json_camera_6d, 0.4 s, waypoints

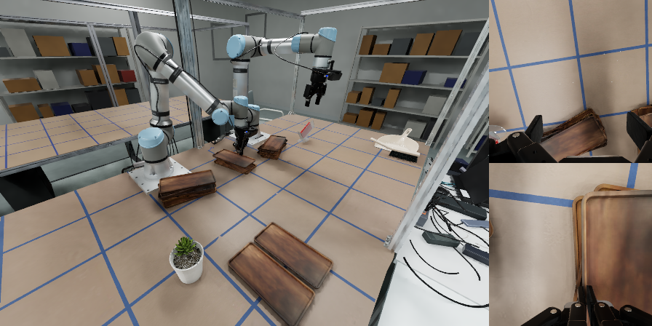R -19 -60 1173, -1 87 50, -58 40 -71, 6. L 344 -292 988, -7 86 51, -77 27 -57, 87. Camera 592, 0 -87 -50
{"right": {"position": [-0.019, -0.060, 1.173], "rotation": [0.814, 0.292, -0.502, -0.581, 0.400, -0.709], "gripper": 0.006}, "left": {"position": [0.344, -0.292, 0.988], "rotation": [0.629, 0.430, -0.648, -0.775, 0.275, -0.570], "gripper": 0.087}}

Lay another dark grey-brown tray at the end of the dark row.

{"right": {"position": [-0.018, -0.065, 1.170], "rotation": [0.813, 0.287, -0.506, -0.582, 0.404, -0.705], "gripper": 0.000}, "left": {"position": [0.344, -0.292, 0.988], "rotation": [0.629, 0.430, -0.648, -0.775, 0.275, -0.570], "gripper": 0.088}}
